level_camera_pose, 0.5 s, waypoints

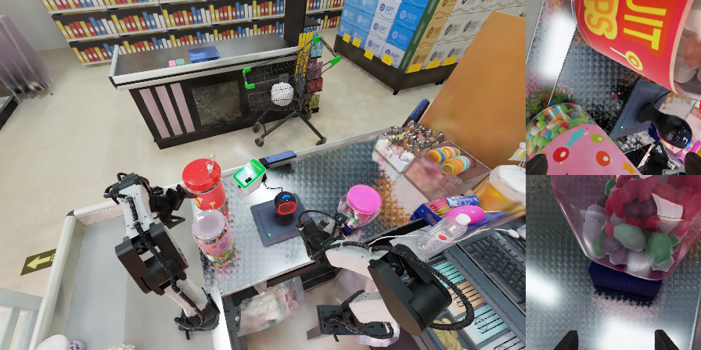R 266 774 374, 59 48 65, 72 6 -69, 54. L -285 671 412, 52 77 37, 49 -62 61, 94. Camera 842, -1 76 64, 100 2 0
R566694344559548565572506431054 L429668353552577537549438561094

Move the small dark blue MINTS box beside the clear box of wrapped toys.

R571700345572529562565502424055 L432682345568571519542441569094
